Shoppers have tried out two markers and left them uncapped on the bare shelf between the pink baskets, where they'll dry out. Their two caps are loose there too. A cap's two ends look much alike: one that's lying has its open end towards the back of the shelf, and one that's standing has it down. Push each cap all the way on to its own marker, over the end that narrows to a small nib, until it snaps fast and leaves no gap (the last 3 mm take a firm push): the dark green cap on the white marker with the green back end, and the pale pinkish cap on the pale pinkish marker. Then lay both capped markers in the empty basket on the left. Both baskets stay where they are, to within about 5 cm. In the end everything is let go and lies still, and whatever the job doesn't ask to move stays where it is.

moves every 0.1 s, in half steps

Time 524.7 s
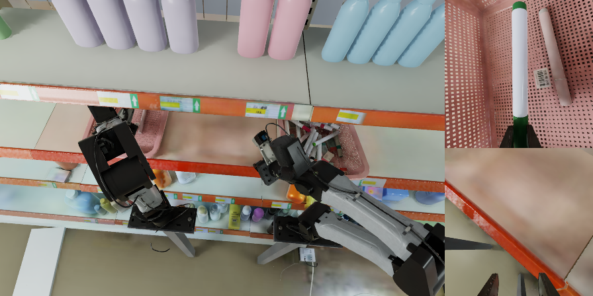C562 R530685333462576552581500558039 L411697372477580556590540480013

R502494506 L455542481480488533490
R502494506 L463546482484490523490
R502494506 L469550486487492515490
R502494506 L475546488489492509490
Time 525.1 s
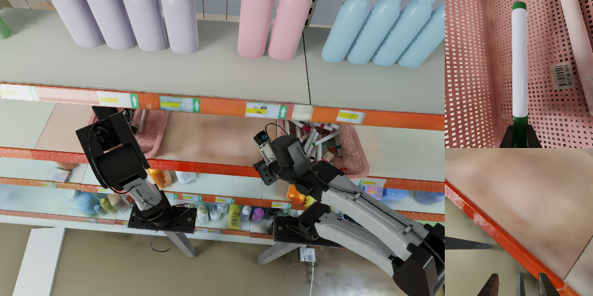C562 R530685333462576553581500559039 L407703373469579552586547479013

R502494506 L479542485490492507490
R502494506 L483530485492492505490
R502494506 L487522483492494505490
R500494504 L489516483492494505515
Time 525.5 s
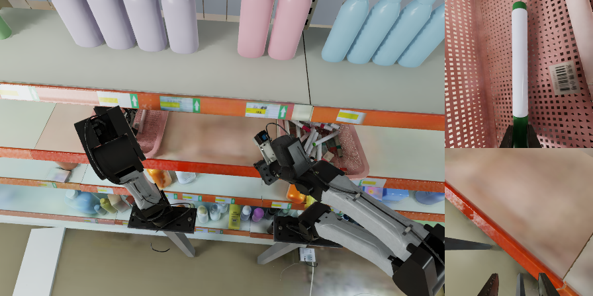C562 R530685333462576553581500558039 L406706374469580551585547478014

R498494504 L489510483494494506515
R498494504 L489508483494492506512
R498494504 L491512481492492505500
R498494504 L491512481494492504500
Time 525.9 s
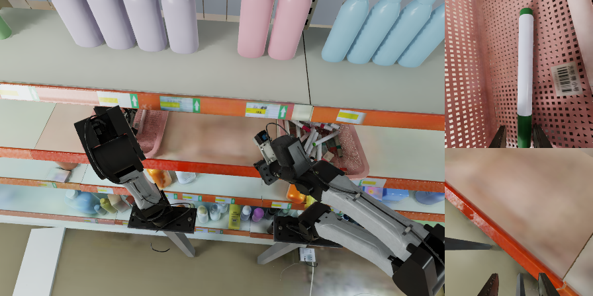C562 R531685333463576553582500558039 L406706374468579552585548478027

R498494504 L489510481494492504500
R498494504 L494500476492494505500
R498496502 L500490472492494505500
R498494502 L508468465494492504500
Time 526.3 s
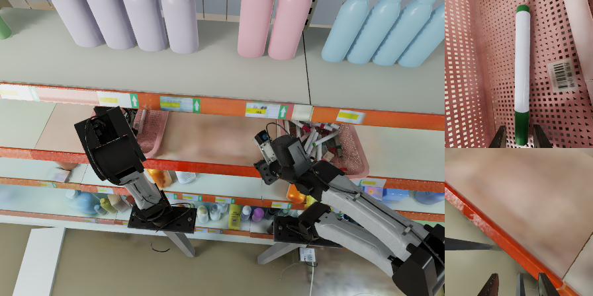C562 R531685333463576553582500558039 L407706373469581550586546478027

R498496502 L510446463496492506500
R498496502 L514436467504488504500
R498496502 L518438471510484499500
R498496502 L526452468517478489506
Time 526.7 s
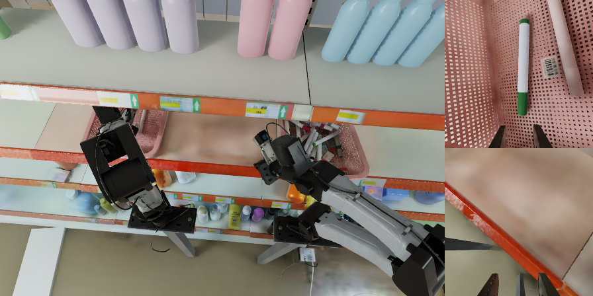C562 R531685333463576553582500558039 L410696369469579552586547480028

R498496502 L534464464523472480506
R498496502 L543474459528470472506
R498496502 L551478460532470466500
R498496502 L557476456532470464505
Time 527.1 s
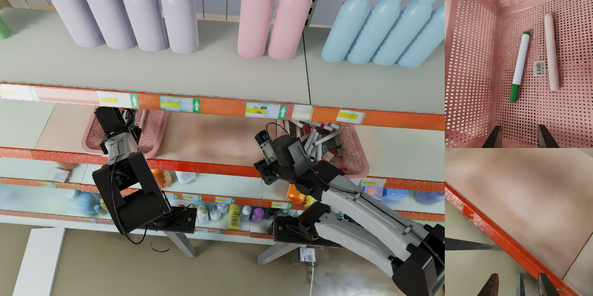C562 R531685333463576553582500558039 L417689364471574561592538497036

R498496502 L561476454532472462500
R498496502 L559472454530472462500
R498496502 L549472459526472462500
R498496502 L538480467520476469500
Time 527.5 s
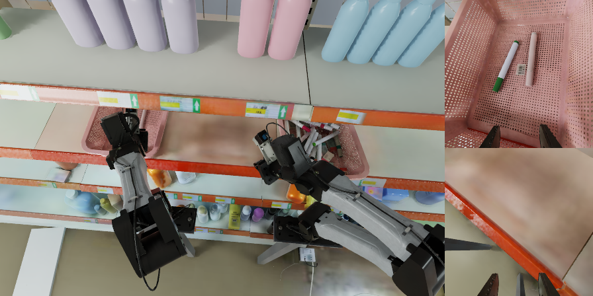C562 R531685333463576553582500558039 L426683358476568570597522512038

R498496502 L528484472516478473500
R498496502 L522492472510480475500
L518494475509482479500
L515496479507486483500
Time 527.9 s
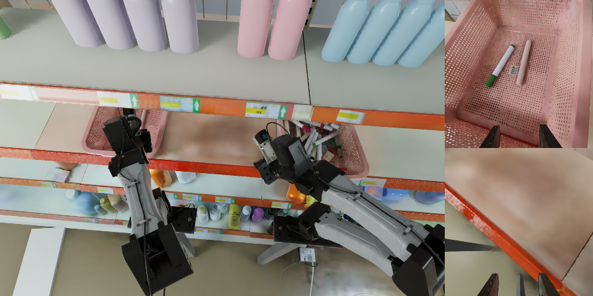C562 R530685333462576554582500558039 L431679355479564574598510519038

L511500481505488486500
L507502483503488488500
L507502483503488490500
L507502483503490490500
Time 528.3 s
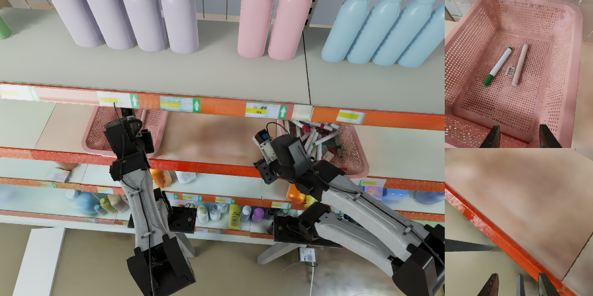C562 R530684333462575554582500558039 L433676353480562576597504522038

L507500482503490490500
L503504486501490492500
L499506490500490496500
L497508492500492498500
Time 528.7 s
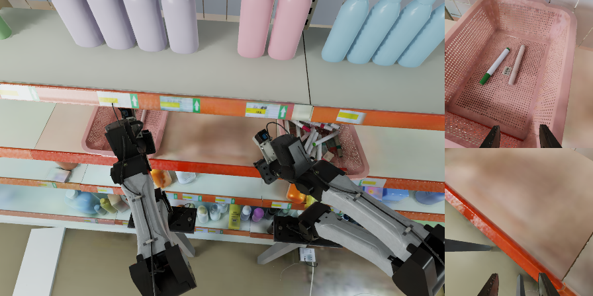C562 R530684333462575554582500558039 L434676352481561577597501523038

L493510490498492498500
L491510491498492500500
L491512491496492500500
L493512490496492500500
L491512491496492500500
L491512491496492500500
L491512491496492500500
L491512491496492500500
L491512491496492500500
L491512491496492500500
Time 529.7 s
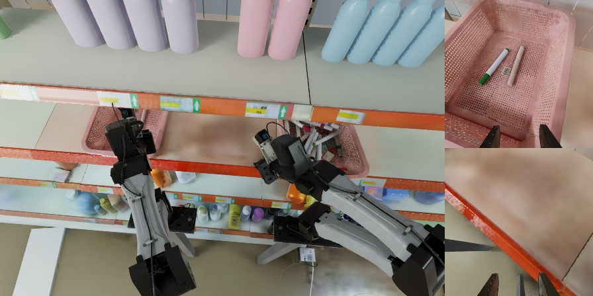C562 R530684333462575554582500558039 L434675352481561577597500523038

L491510491498492500500
L491508493498494500500
L494506494
L496504496
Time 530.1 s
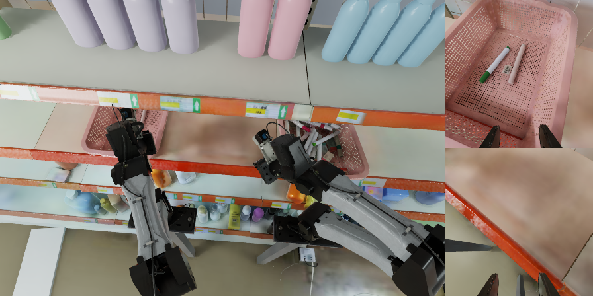C562 R530684333462575554582500558039 L434676352481561577597500524038

L496504496
L496504496
L496504496
L496504496
L496504496
L496504498
L496502498
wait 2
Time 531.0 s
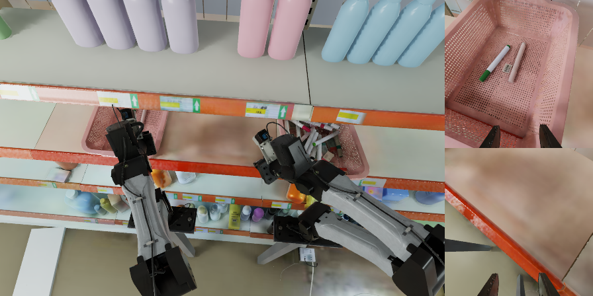C562 R530684333462575554582500558039 L434677351481562576597500525038

hold
hold
hold
hold
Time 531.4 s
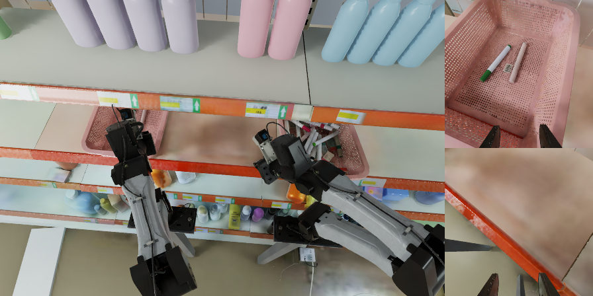C562 R530684333462575554582500558039 L434677351480562576597500525038

hold
hold
hold
hold
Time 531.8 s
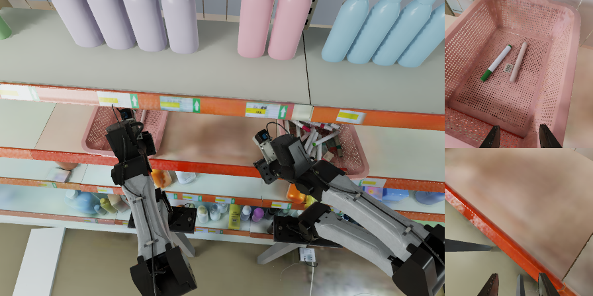C562 R530684333462575554582500558039 L434677351480562576597500525038

hold
hold
hold
hold
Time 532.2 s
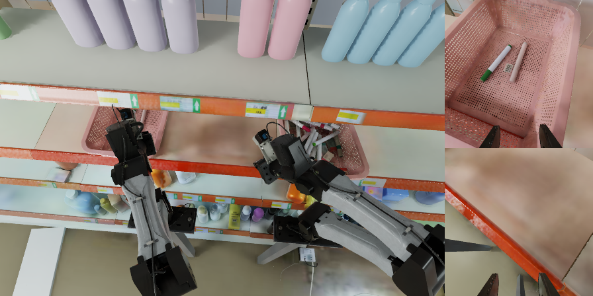C562 R530684333462575554582500558039 L434677351480562576597500525038

done
